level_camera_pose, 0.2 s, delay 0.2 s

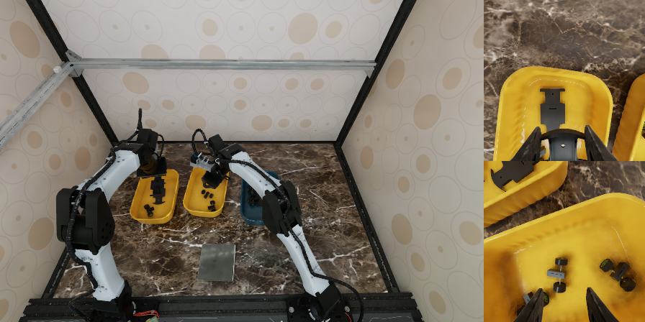R -124 780 552, -47 87 12, 40 9 91, 43. L -325 744 571, -7 91 40, 98 -1 17, 43. Camera 866, 1 76 65, 100 -2 0
R469695388453587512540509591043 L419686393493591540598499517043

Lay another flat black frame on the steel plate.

R464702390451586516548512587035 L442686368507592538599499484038
